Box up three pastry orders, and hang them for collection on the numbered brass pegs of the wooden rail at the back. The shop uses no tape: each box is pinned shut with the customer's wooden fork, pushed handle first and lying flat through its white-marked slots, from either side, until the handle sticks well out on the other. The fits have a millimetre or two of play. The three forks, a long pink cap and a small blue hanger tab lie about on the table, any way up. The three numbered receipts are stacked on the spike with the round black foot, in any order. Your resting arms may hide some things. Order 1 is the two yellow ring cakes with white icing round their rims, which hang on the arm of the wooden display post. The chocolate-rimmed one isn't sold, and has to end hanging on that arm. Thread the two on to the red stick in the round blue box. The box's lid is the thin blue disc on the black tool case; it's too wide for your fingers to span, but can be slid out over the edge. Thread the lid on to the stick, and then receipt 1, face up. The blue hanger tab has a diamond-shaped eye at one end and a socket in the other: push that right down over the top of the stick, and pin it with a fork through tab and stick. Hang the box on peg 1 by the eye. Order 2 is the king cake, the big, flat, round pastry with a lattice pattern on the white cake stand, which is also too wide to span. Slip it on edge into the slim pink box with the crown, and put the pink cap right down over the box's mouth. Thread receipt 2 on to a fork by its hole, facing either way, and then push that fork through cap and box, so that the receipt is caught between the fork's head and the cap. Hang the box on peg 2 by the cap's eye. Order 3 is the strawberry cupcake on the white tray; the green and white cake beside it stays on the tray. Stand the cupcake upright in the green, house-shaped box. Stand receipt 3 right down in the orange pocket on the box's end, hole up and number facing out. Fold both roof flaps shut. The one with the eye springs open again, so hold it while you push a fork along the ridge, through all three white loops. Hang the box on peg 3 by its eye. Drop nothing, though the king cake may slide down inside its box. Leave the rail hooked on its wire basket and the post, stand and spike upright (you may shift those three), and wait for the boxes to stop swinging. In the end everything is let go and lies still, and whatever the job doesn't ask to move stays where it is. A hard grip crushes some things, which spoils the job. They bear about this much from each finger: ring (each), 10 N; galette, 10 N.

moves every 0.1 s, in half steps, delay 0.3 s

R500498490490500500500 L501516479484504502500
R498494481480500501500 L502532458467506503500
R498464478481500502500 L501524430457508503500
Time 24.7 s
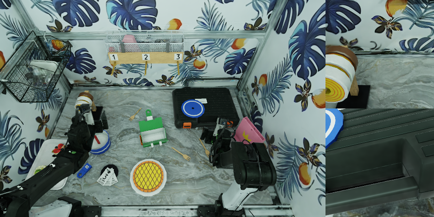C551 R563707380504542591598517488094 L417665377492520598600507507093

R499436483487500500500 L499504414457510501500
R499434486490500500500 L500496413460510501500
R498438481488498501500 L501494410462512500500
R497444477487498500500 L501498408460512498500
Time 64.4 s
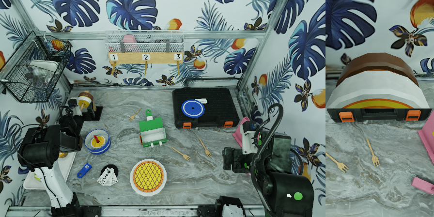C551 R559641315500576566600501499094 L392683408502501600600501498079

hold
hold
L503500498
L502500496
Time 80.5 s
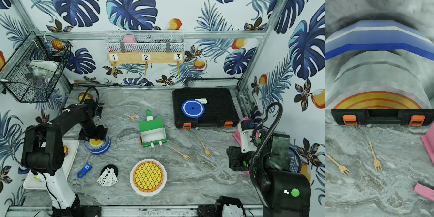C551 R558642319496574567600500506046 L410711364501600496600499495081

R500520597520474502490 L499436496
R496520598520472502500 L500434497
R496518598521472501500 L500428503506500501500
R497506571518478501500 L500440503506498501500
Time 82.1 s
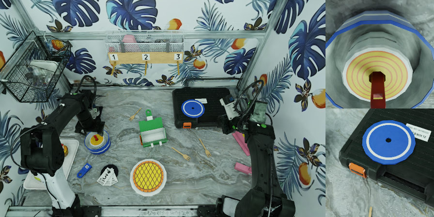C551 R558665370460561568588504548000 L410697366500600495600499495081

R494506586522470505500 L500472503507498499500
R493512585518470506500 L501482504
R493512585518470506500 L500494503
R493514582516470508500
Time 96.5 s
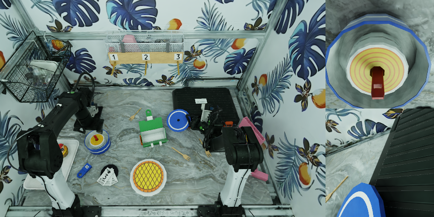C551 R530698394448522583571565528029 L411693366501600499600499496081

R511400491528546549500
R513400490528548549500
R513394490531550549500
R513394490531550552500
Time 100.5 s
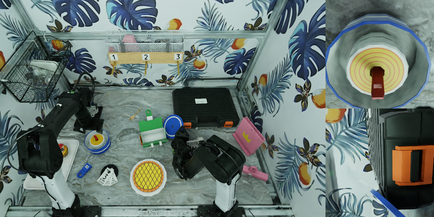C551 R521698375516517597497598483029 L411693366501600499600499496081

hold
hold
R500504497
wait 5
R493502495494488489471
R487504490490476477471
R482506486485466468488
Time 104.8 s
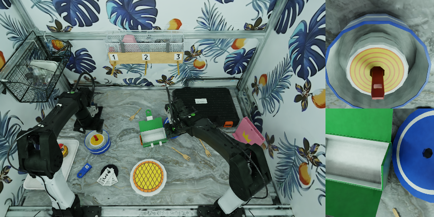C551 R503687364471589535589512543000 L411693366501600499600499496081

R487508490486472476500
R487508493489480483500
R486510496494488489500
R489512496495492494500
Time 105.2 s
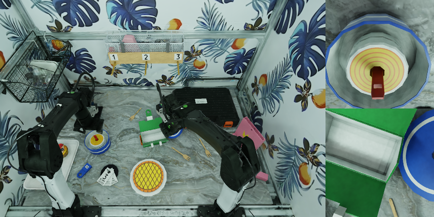C551 R501685364479594526582502557000 L411693366501600499600499496081

R490512497495496497500
R490512500495496497500
R490512500495498497500
R490514500
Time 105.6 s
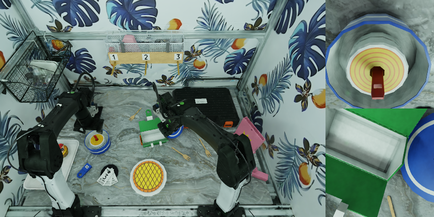C551 R500685363481595524579500561000 L411693366501600499600499496081

R492514499
R492512499
R495506497
hold
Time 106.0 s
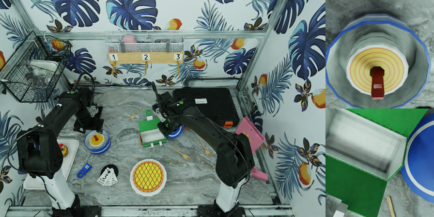C551 R500686364482596523579500561000 L411693366501600499600499496081

hold
hold
hold
R496492508506502518528
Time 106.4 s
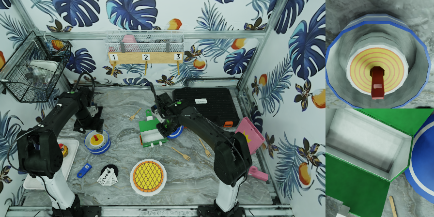C551 R499687363483596522579500562000 L411693366501600499600499496081

R492486516510506533528
R511492517513512546519
R528490516515516554500
R536490517516520559500
R532490521517518560500
R525490521517516560500
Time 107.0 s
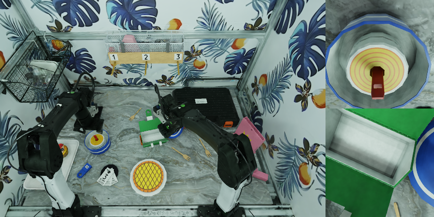C551 R502689363471593525581510558027 L411693366501600499600499496081

R525490521517516560500
R526488520519516559500
R527484522519514559500
R529480523520514558500
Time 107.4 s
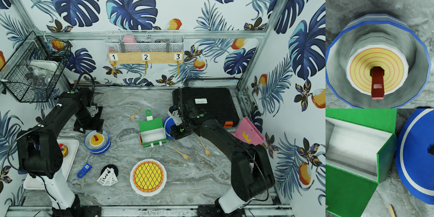C551 R510692364454582532583528548027 L411693366501600499600499496081

R529478523523514558500
R532478521523514558500
R533476520525512557500
R536470523526512556500
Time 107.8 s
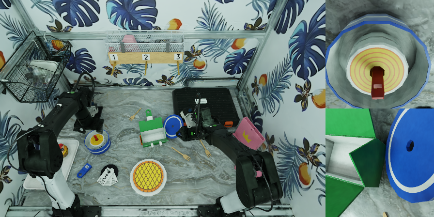C551 R518695366440568541580546539027 L411693366501600499600499496081

R537468521528512555500
R535478518524512550500
R536488513520512545500
R519482508518508532500
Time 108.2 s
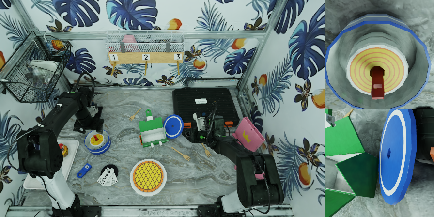C551 R525696369431549553570563533027 L411693366501600499600499496081

R509486508515506522500
R501492507511504514500
R502508503506504511500
R503514498501502507500
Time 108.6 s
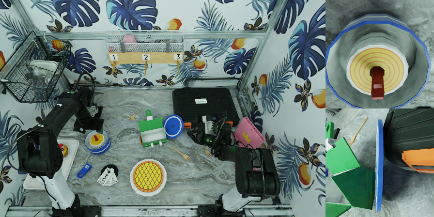C551 R530698370428536560561573530027 L411693366501600499600499496081

R499508498
R493502501
R490502503
R487504503504498502500
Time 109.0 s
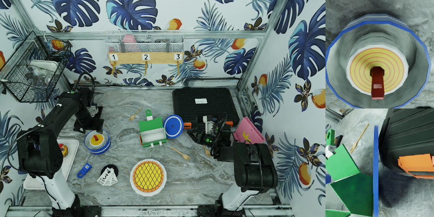C551 R530701372428534561559575528027 L411693366501600499600499496081

R488502501
R490500500504498502500
R494496502506498501500
R497494502506500501500
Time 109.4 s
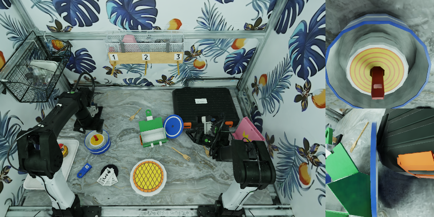C551 R528703372428534560559576527027 L411693366501600499600499496081

R500490503507500499500
R500490503507500499500
R500490503508500501500
R500490503508500501500
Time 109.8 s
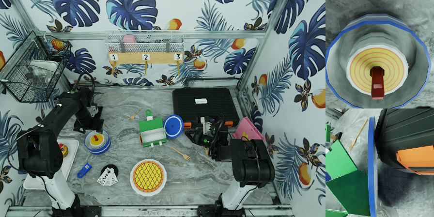C551 R527703372427535559558577527027 L411693366501600499600499496081

R500490503507500499500
R499496498
hold
hold
R499502496
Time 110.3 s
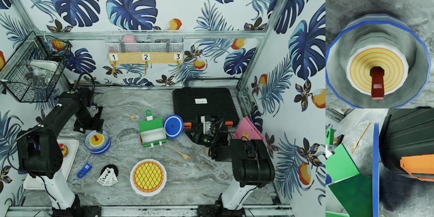C551 R527702373427533560558576529027 L411693366501600499600499496081

R501504494
R499504496
hold
hold
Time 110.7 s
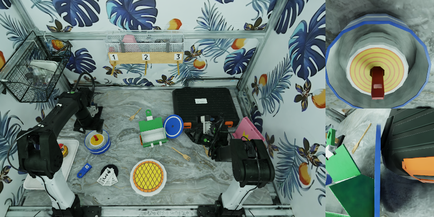C551 R527702372427532561558576530027 L411693366501600499600499496081

hold
R499498506
R497498510501504502500
R490500513
R485502517
R482508519
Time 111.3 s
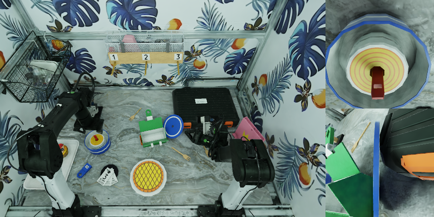C551 R527702372428533561559576529027 L411693366501600499600499496081

R483510521
R483506526
R484500531
R484498535
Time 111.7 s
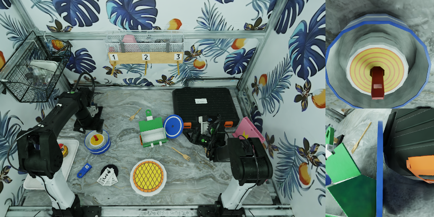C551 R524704373428533561559576529027 L411693366501600499600499496081

R485498532
R490498529
R491498525
R491498525
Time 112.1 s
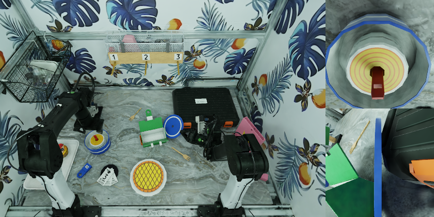C551 R521705376428533561559576529027 L411693366501600499600499496081

R489500524
R487502523500500500500
R489502519
R494500518
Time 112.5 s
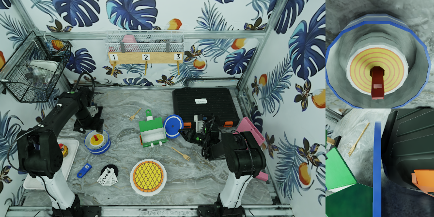C551 R519706377428533561559576528027 L411693366501600499600499496081

R497502512
R500502513498500501495
R500500513498500501495
R500500513498500501490
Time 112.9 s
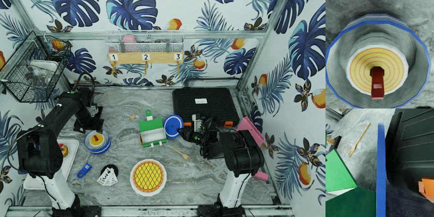C551 R518706378428533561559575529027 L411693366501600499600499496081

R500500510498500501490
R501502507498500501490
R501504502498500501492
R500504500498500501494
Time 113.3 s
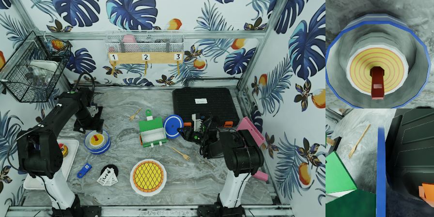C551 R518705379428533561559575530015 L411693366501600499600499496081

R500502500498500501495
R500500500500500500495
R500500500500500500495
R500500500500500500495
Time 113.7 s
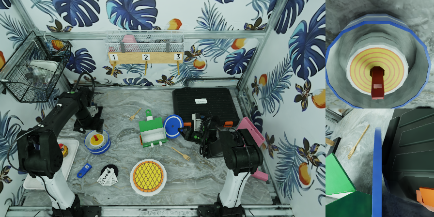C551 R518706380428533561559576529005 L411693366501600499600499496081

R501500502500500500505
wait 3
R504496489497498500500 L498488484488500501500
R509492480494498499500 L498476468478500502500
R514478476494496499500 L498448478491500507500
R518466478494496499500 L500428490504498512500
R519460480 L498424497514496514500
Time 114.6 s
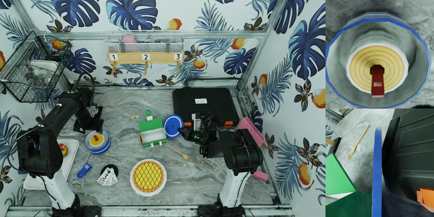C551 R518706379428533560558576528005 L411691365501600496600499496081

R524448479497496500500 L508428497525496521500
R529438475497496500500 L513432494534496527500
R530418476497496500500 L520440487539496533500
R525404480497496500500 L520454484541496536500
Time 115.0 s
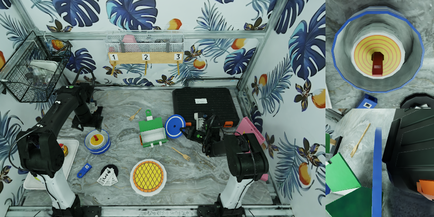C551 R521702377427536559558577525005 L411684366496600499600504496081

R515422483 L508468491535492531500
R493432495495494504500 L508474494535492531500
R475440507493492508500 L509472493536492530500
R467438513496492511500 L510474487536492530500
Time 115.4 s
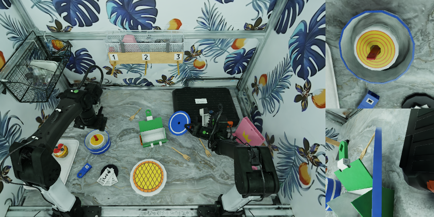C551 R526688376428535559558578525005 L418677361482597514598519493081

R446438522497486512500 L513468484537494527500
R429452523493482513500 L509468488538492529500
R417462527491480515500 L509470485538492529500
R441476516493486511500 L501474492530492522500
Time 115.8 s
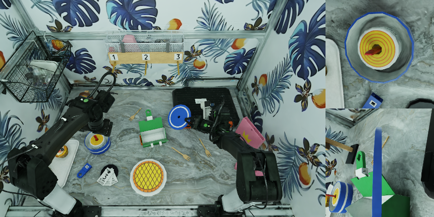C551 R523679379425534557555580524005 L422676358469592525594533495081

R439480513493486511500 L503476490529494520500
R432480513490484510500 L507474487529496520500
R412476521490480513500 L514478479530500522500
R429478513493484511500 L510478484526500517500
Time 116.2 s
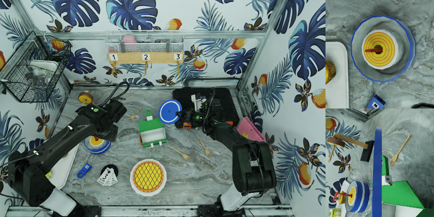C551 R512676384419533549549584524005 L426675355460585535590544498081

R429482507492484509500 L501478489524498514500
R427484504490484510500 L498476491521496514500
R411482509490480510500 L500478487520498515500
R428486503492484509500 L499482488516500513500
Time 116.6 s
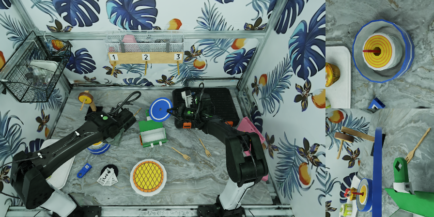C551 R501675387414531541543587523005 L431674352455578544586550499081

R428488499492484509500 L494488492511500511500
R425488495491484507500 L492492496510500510500
R409488498489482509500 L496492495507502509500
R427488494492484506500 L496492495506502508500
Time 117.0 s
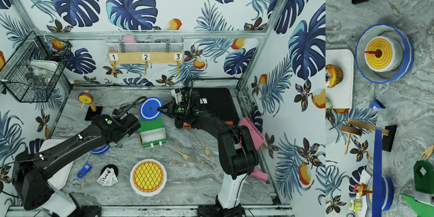C551 R489675389410530532538590521005 L433673351453574548585553501081

R427494489491484507500 L493492498508500507500
R426496487489484506500 L490492500506498508500
R413496487489482509500 L490492500506498508500
R426494484491484507500 L490492500505498506500
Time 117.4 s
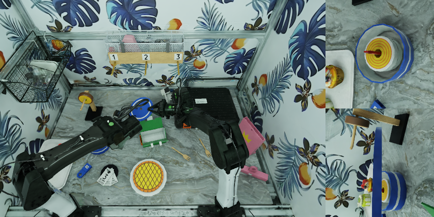C551 R477675389407529523534592519005 L434673350453573549584554500081

R427496479489484506500 L490492500505498506500
R427496479489484506500 L491492502505500506500
R416496477491484507500 L493494501
R430498476492486506500 L496498501
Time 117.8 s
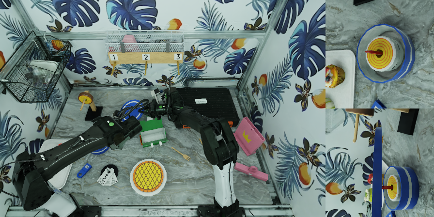C551 R465677387405528514530594515005 L433673350452572550583555501081

R429502472491484505500 L497498500
R426500471491484505500
R418498470491484505500
R434500468491486505500
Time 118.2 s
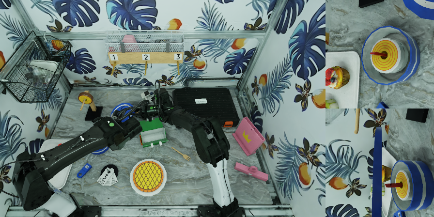C551 R453679384404527506528595511005 L432672350450570551582557502081

R435504462491484505500
R432506462491484505500
R422506460491484505500
R433504461492486503500
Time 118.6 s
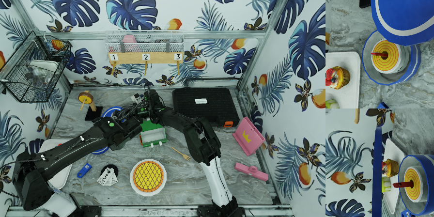C551 R442681380404526498526596508005 L432672350450570551582557502081

R433506454492484503500
R437504458494486505500
R439504462495486504500
R450504466495488504500
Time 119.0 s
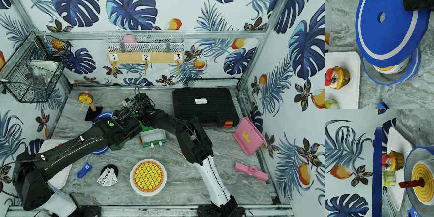C551 R432684375404525490525597505005 L432672350450570551582557502081

R459506471499490506500
R469508476502492506500
R474506483505492506500
R479504486505494506500
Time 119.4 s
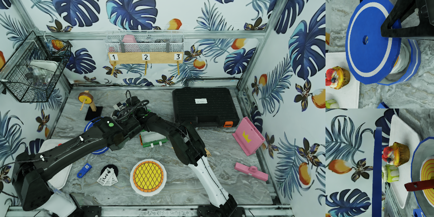C551 R424686370404524484524597503005 L432672350450570551582557502081

R483500488506494508500
R487498490506496508500
R488502491506496508500
R488502491505496506500
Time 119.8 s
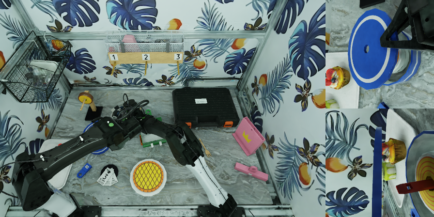C551 R422690369405525482525597502005 L432672350450570551582557502081

R491506489504496505500
R493510488
R493504488502496503500
R493504488
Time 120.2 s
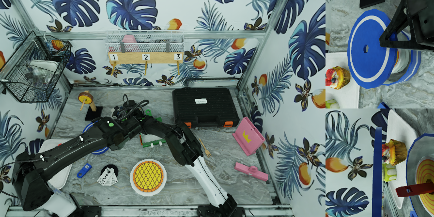C551 R421691369404524482524597502005 L432672350450570551582557502081

R493506488
R493506488
R493504488
R493502488
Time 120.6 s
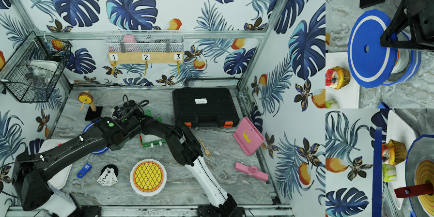C551 R421691369404523482523597503005 L432672350450570551582557502081

R493500488
R495500491
R499502496
R502504499
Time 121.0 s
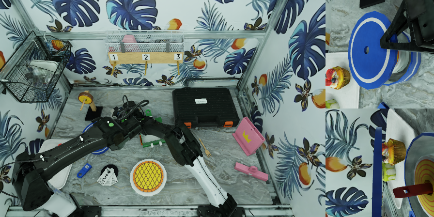C551 R420691368404523481523597503005 L432672350450570551582557502081

R504506502
R502504503
R502502503
hold
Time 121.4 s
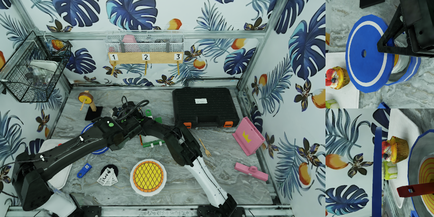C551 R420691367404522481522597504005 L432672350450570551582557502081

hold
R502504503
R502504503503500500500
R502510503
R502516503
R502516503
R504516505
R504512505500500500500
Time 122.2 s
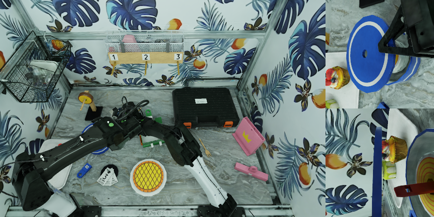C551 R420692367405522480522597504005 L432672350450570551582557502081

R504506505
R504502505
R504500505
R504500505
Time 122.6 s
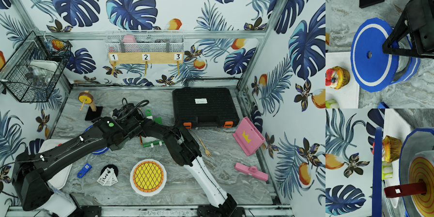C551 R420695367405523480523597504005 L432672350450570551582557502081

hold
hold
hold
R502500503
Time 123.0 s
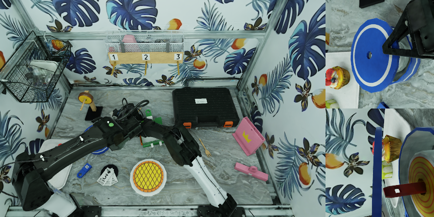C551 R420695367405523480522597504005 L432672350450570551582557502081

R504502505
R505500506
R503500508
R503500508
R501500504
hold
R500496503
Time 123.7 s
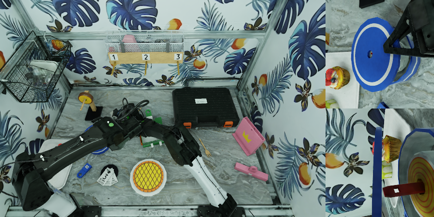C551 R420695367405522480522597504005 L432672350450570551582557502081

R500496503
R500496503
R500496503
R500496503
R500496503
R500496503
R498496501
R498496501
